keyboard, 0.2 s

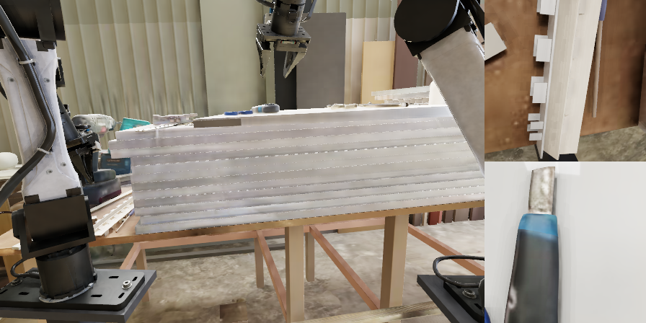R 79 -82 624, -16 81 57, 98 4 21, 50. L -351 133 549, 25 96 12, 96 -26 9, 13. Camera 253, -1 20 98, 100 5 0

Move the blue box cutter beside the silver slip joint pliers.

R> a3 f7 w2 k1 z5
